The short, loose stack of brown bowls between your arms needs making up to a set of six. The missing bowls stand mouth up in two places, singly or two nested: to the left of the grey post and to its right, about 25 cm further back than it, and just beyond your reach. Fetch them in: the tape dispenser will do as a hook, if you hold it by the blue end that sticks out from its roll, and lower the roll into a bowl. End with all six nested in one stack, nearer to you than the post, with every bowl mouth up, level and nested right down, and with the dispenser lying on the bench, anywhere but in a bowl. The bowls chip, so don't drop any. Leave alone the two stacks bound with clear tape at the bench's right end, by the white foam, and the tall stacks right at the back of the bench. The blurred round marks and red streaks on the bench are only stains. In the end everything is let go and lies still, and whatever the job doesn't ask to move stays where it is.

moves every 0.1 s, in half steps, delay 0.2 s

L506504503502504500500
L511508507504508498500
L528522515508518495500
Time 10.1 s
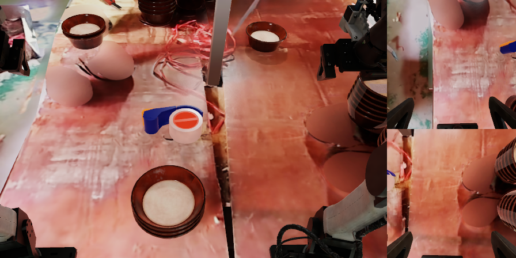C546 R581601388499589545600500504094 L406601383501590544600498503094

L543528522513530491500
L568536533523546486500
L587534543532558482500
L598534552538566480500
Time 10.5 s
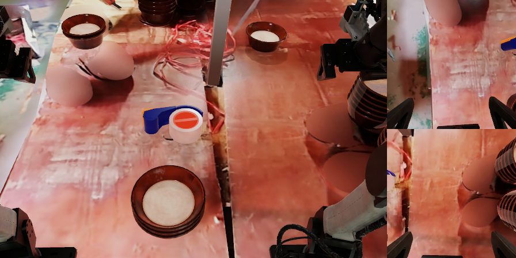C546 R581601388499589545600500504094 L409608384506590542600495495094

L603530558540570478500
L605528561544572475500
L607528561544572475500
L609530561543574473500
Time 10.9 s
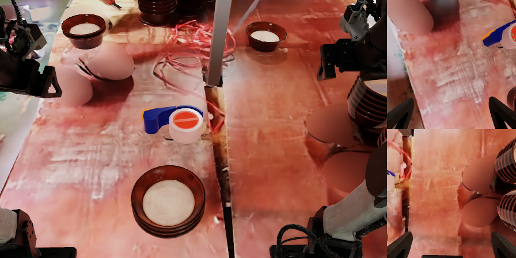C546 R581601388499589545600500504094 L423620391530583547592488462094

L607534561541574473500
L607538559539574474495
L608540555539574474495
L608536551541574472500
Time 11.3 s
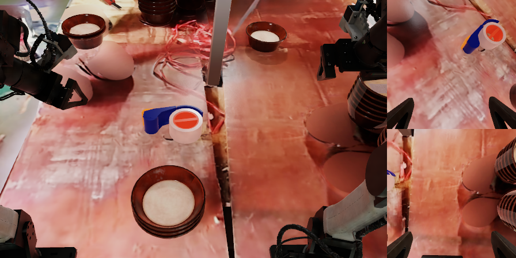C546 R581601388499589545600500504094 L435629398550574544576486437092

L608536547541574470500
L605540543539570470500
L607542539537568472500
L600538536533560474500
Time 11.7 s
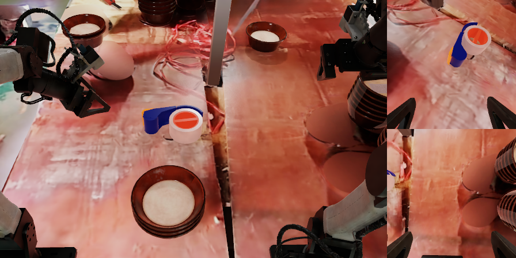C546 R581601388499589545600500504094 L448639406570564533551489415090

L592528536531552475500
L576510538532542477500
L566502535528534477500
L551494525522526482500
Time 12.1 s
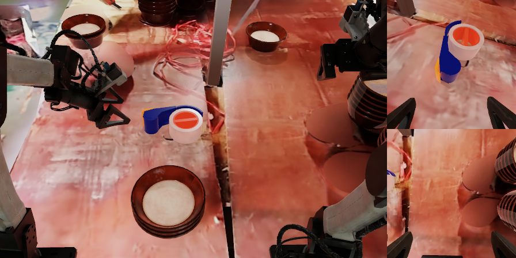C546 R581601388499589545600500504094 L461651410580556520528493404090

L540490518516520482500
L529482509510516485500
L523478506509512487500
L520478502507510487500
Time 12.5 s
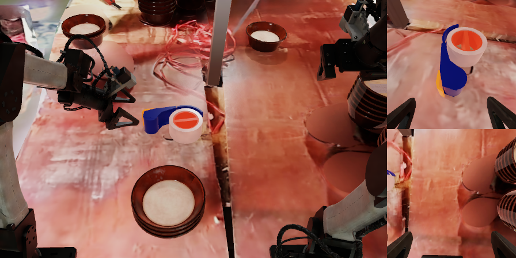C546 R581601388499589545600500504094 L465654413583553518521499402090

L520480500505510487500
L520480498503510488500
L520482498503510488500
L516484498501508490500
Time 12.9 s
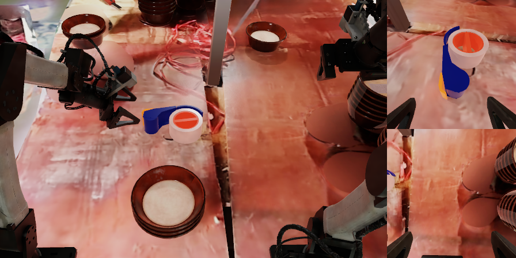C546 R581601388499589545600500504094 L466653413584551518520501402090

L510490499501506492500
L504496498
hold
hold
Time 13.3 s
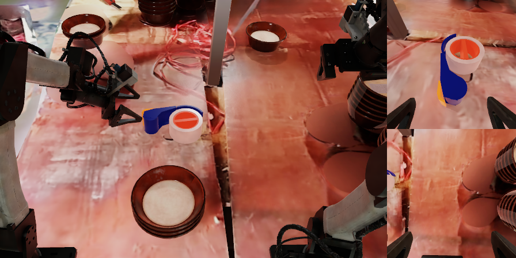C546 R581601388499589545600500504094 L468651413587547515517501401090

hold
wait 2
L502508502
L508514501
L518532502498500502494
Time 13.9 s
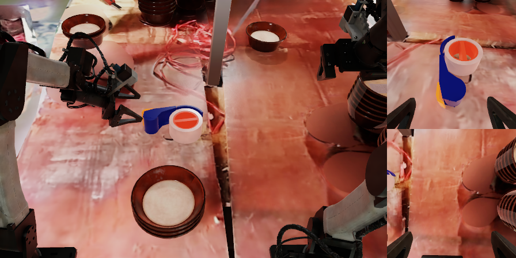C546 R581601388499589545600500504094 L468651413587547515516501401090

L530548501498500502494
L532562499496498502490
L528568499494496503493
L518564498494494503492
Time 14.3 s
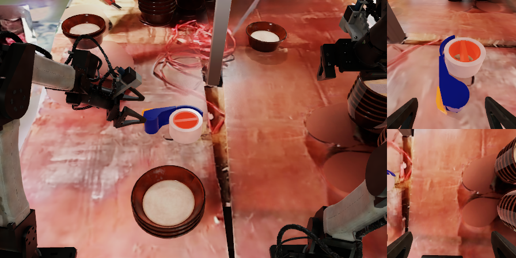C546 R581601388499589545600500504094 L472655414588545514513504401081

L510558501494492505495
L504546500494492505500
L502536500495492507500
L498530498495492507500
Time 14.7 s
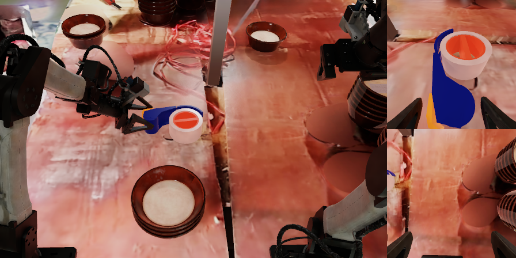C546 R581601388499589545600500504094 L476662415589544513513503401073

L495526494493492507500
L493526493493492507500
L493528491491492507500
L493528491491492509500
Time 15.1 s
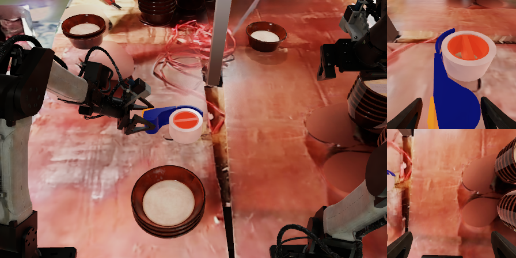C546 R581601388499589545600500504094 L476662415589543514513505401073

L493526491491492509500
L493522493491494507500
L496514496494496505500
L498506498
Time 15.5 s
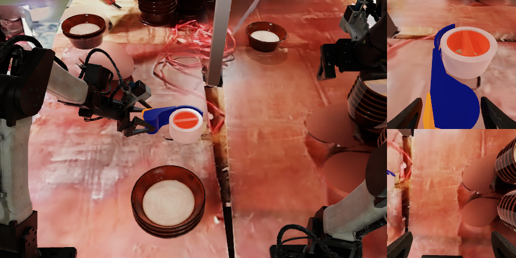C546 R581601388499589545600500504094 L476664414588546514515502401073

L498504498
hold
hold
hold
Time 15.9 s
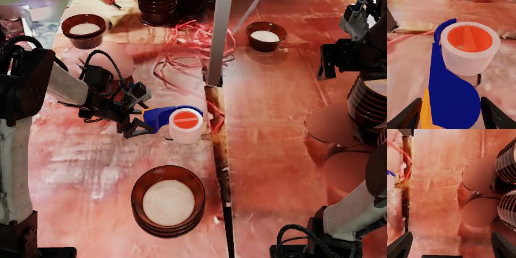C546 R581601388499589545600500504094 L475665414587547515516501401073

L500500498500500500460
L500500498500500500460
L500500498500500500460
L500500498500500500460
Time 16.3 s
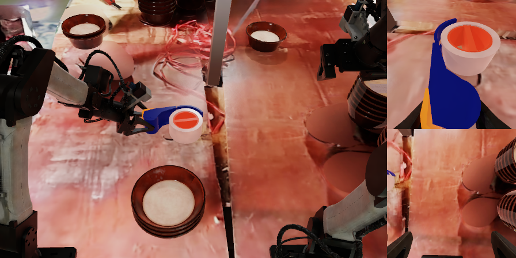C546 R581601388499589545600500504094 L475665414587547515516501401050

L500500498500500500460
L500500498500500500460
L500490498
L500480498
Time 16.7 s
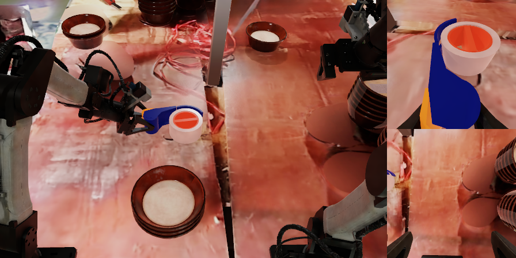C546 R581601388499589545600500504094 L475665414587547515516501401050

L500452498
L500422500
L487386513507496505490
L477354531515492508490
L453338565534484517490
L433330588549480523490
L408342604557474530490
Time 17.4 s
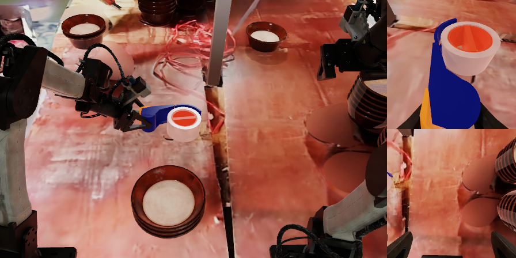C546 R581601388499589545600500504094 L473657415582554516520499402050

L391354612560470536490
L387364613563468540490
L389364612565468543490
L389358614569468543490
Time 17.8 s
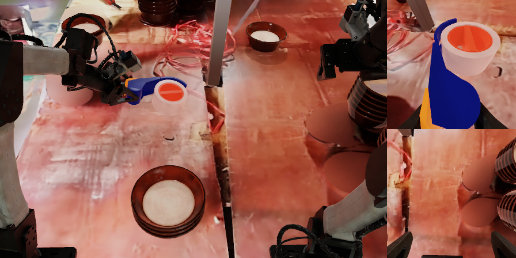C546 R581601388499589545600500504094 L457645431565564541533525409050

L388350618573468545490
L384344623577468544490
L381340629581466546490
L380336635585466547490
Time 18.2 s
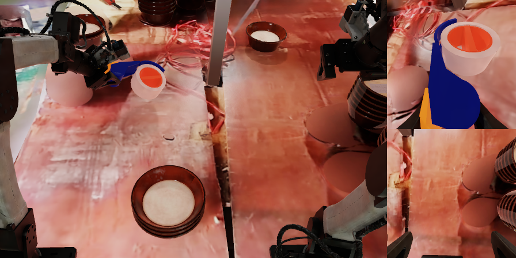C546 R581601388499589545600500504094 L444641441546567558537545419050

L378336640588464549490
L376340642588464549490
L372346642586462549490
L370346638586460549490
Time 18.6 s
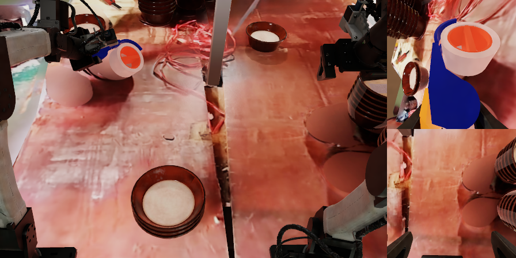C546 R581601388499589545600500504094 L429632456522557579533572439050

L367334635588460551490
L369322629590460551490
L368310623592460551490
L379320615587462547490
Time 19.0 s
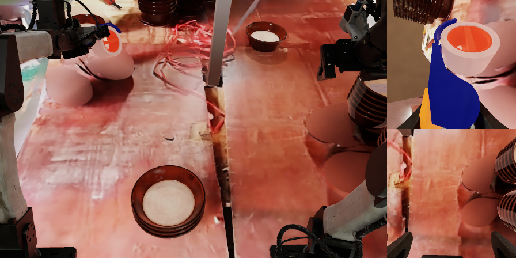C546 R581601388499589545600500504094 L414630474500542591521589459050

L389332606581464542490
L409364594568472533490
L426392584557476526490
L445410566546482517490
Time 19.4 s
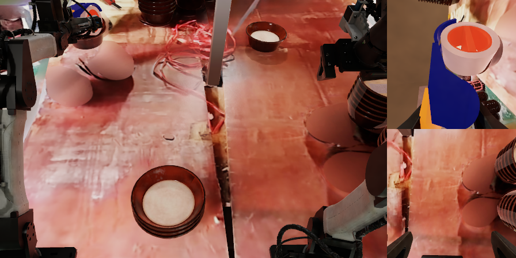C546 R581601388499589545600500504094 L401626492483520597507598481050

L456422555539486512490
L462420536533490509490
L465416526531490507490
L465410514529490505490
